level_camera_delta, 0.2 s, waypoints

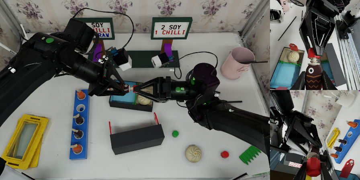R 9 488 274, -100 0 2, 1 94 33, 21. L -43 483 278, 77 63 -11, 1 -18 -98, 27. Camera 717, 0 87 49, 100 0 0

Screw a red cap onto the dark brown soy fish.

R493499501556500499495 L505500499501501499494
